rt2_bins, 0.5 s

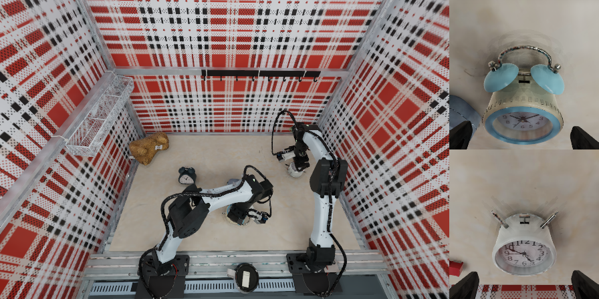R 454 -340 86, -1 -17 -99, 100 1 -1, 92. L 197 -4 70, 8 16 -98, -87 50 1, 91. Camera -123 76 888, 64 -2 -77, -2 -100 2

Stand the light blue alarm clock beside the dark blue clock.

0 128 128 128 128 128 128 0 127 137 103 132 131 129 0
